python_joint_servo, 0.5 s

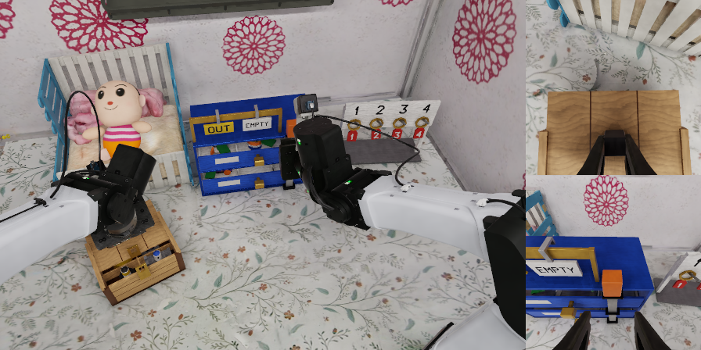R joints 28 86 51 10 27 11, 422 -165 196, 93 -1 -37, -1 -100 1, 43. L joints -27 97 65 -38 -21 -45, 359 188 91, 47 18 -86, 36 -93 0, 20. Camera -119 2 745, 65 -12 -76, -18 -98 0
right.servo_j([0.490, 1.502, 0.891, 0.174, 0.464, 0.185])
right.gripper.move(0.043)
left.servo_j([-0.467, 1.691, 1.134, -0.657, -0.373, -0.779])
left.gripper.move(0.020)

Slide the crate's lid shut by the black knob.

right.gripper.move(0.044)
left.servo_j([-0.539, 1.618, 1.081, -0.705, -0.407, -0.869])
left.gripper.move(0.009)
